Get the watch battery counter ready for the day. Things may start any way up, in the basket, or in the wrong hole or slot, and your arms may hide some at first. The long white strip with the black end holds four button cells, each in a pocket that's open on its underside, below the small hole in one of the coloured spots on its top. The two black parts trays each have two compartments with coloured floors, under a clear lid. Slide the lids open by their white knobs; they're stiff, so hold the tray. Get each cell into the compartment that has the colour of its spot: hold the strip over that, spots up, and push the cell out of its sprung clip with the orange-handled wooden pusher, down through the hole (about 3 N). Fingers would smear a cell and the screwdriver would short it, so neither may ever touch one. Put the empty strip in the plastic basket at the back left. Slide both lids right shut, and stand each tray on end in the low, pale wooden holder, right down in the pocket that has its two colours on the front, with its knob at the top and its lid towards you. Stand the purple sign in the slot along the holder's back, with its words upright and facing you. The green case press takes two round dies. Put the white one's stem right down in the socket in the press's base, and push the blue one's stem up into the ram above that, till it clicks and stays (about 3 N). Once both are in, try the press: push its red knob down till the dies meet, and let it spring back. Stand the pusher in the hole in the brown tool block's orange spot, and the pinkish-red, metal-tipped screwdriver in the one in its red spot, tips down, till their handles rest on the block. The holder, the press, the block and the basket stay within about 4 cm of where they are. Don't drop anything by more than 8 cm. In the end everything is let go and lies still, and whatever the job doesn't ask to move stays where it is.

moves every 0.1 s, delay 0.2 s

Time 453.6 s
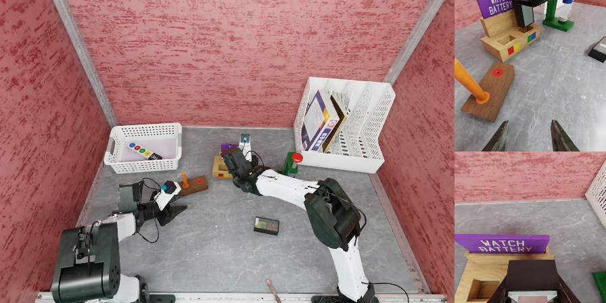C551 R521696403513549586599495488044 L467705359574544551556500417045

R502520497
R502518497
R501517498498500498490
R500517499498500498490
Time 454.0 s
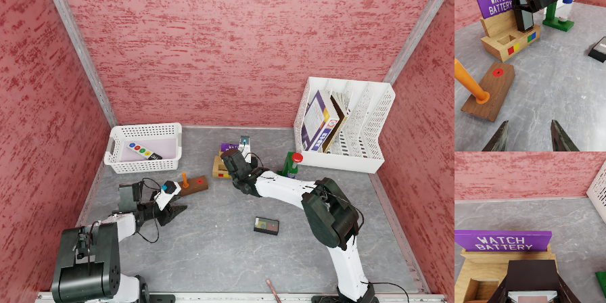C551 R521698404513549586599495488044 L467705359574544551556500417045

R499519500497499497490
R498521500497499497490
R499523499498499498490
R501525497499498498490
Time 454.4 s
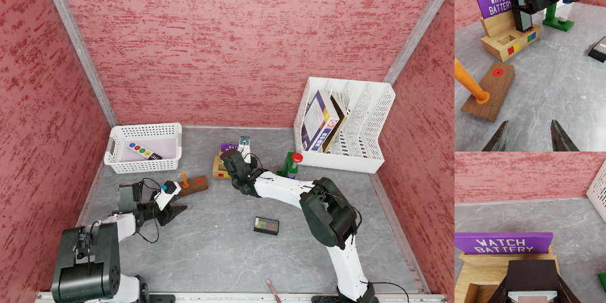C551 R520699405513547587599496487044 L467705359574544551556500417045

R503527494500498499490
R506528492502498499490
R506528491500498497490
R500500500500500500490
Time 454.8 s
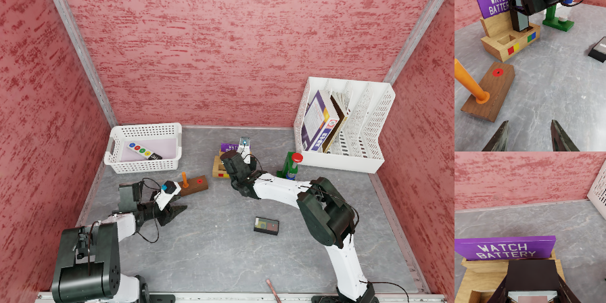C551 R520699406513542590599501485044 L467705359574544551556500417045

R500500500500500500490
hold
R501504499
R501505498
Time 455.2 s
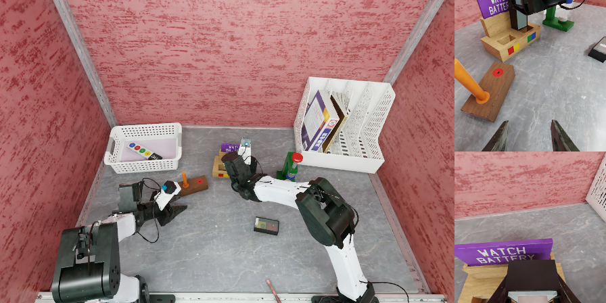C551 R520698407513538592599504484044 L467705359574544551556500417045

R501505498
R501505498
R501505498
R501505498
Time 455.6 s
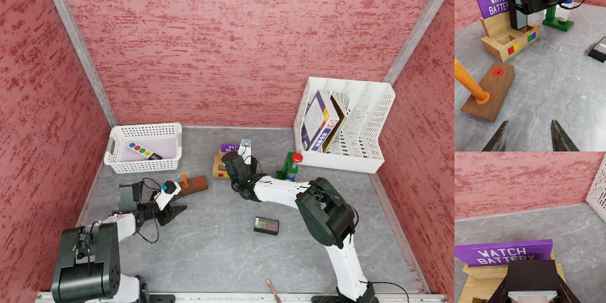C551 R520698407513538592599504484044 L467705359574544551556500417045

R501505498
R504508492495499497490
R506510488493498496490
R507510487492497495490
R506504486488496493490
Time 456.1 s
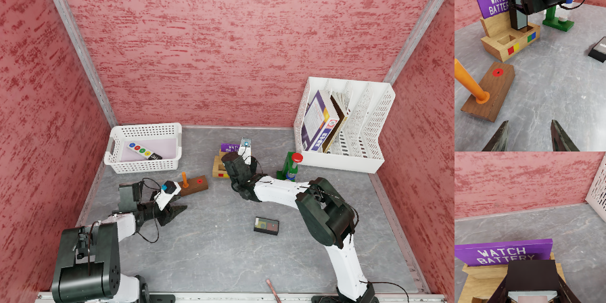C551 R520698407513538591599503484044 L467705359574544551556500417045

R506502484483495491490
R503501488484495492490
R501501492487495494490
R501504493491496496490
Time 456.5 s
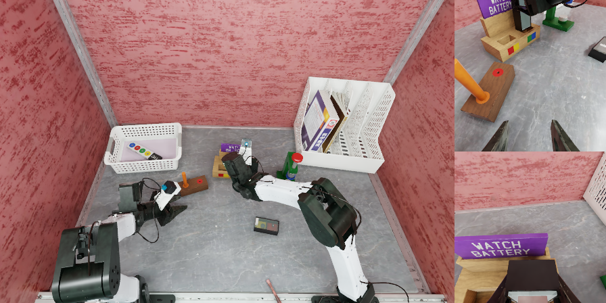C551 R522699405514543589599498485044 L467705359574544551556500417045

R501508492493496497490
R501508492494497497490
R501508492494497497490
R501508492494497497490
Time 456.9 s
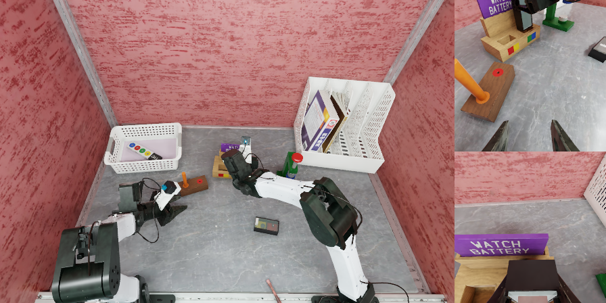C551 R522699405514546587599496486044 L467705359574544551556500417045

R501508492494497497490
R501508492494497497490
R501508492494497497490
R501508492494497497490
R501508493495497498490
R501505495497498498490
R502504496497499498490
R502504496497499498490
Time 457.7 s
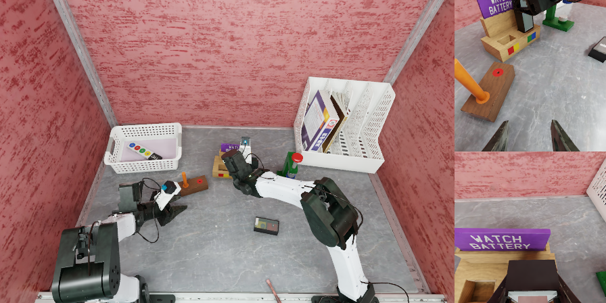C551 R522700404513549586599495488044 L467705359574544551556500417045

R502504496498499498490
R502504496498499498490
R502504496498499498490
R502504496498499498490
R502504496498499498490
R501504496498499498490
R501503496497499497490
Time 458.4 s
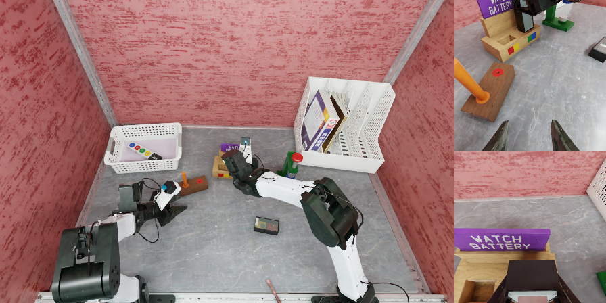C551 R522700404513549586599496488044 L467705359574544551556500417045

R501503496498499497490
R501502497498499498490
R501502497498499498490
R501502497498499498490
R501502496498499498490
R501502496498500498490
R501503497498500498490
R501502497
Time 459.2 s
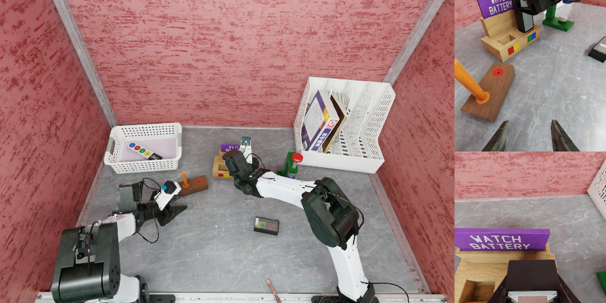C551 R522700404512549586599496488044 L467705359574544551556500417045

R501502498
R501504498498500497490
R501505500498500496490
R501506499499500497490
R501508499500500497490
R502510498502500497490
R503513497503500498490
R503515496503500498490
R503513496504500499490
R502508497504501499490
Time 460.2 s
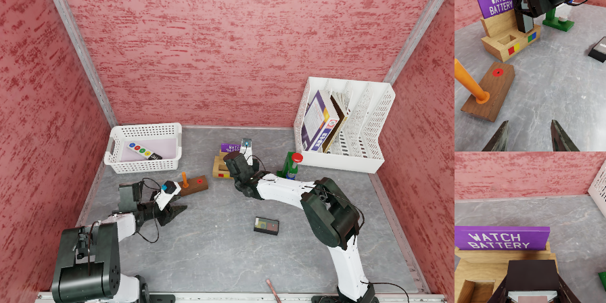C551 R522701404511548587599497489044 L467705359574544551556500417045

R502510497504501498490
R501510497505501499490
R502511497504501498490
R502512498504501498490
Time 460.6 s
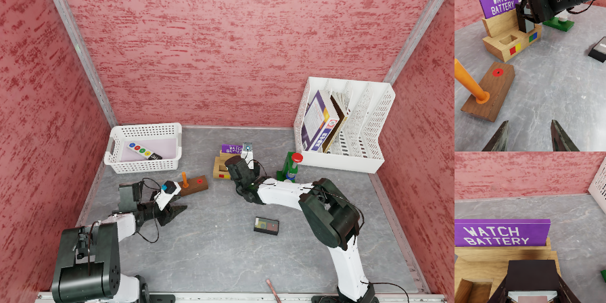C551 R523703402510545589599499489044 L467705359574544551556500417045

R501513498504501498490
R501514498503501498490
R501515499503501498490
R501517499503502497490
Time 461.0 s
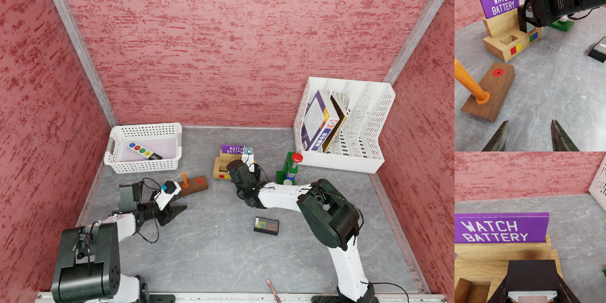C551 R523705402509542590599500490044 L467705359574544551556500417045

R501518499502502497490
R502519498500502496490
R503519498499502495490
R503519498498502494490
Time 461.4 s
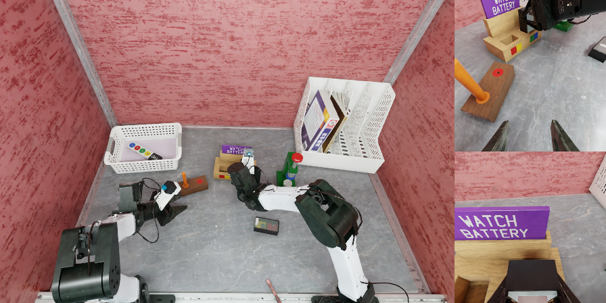C551 R523707401509541591599501490044 L467705359574544551556500417045

R504522497497502493490
R504525497495502491490
R505525496495502491490
R505527496494502490490
R505529496493502490490
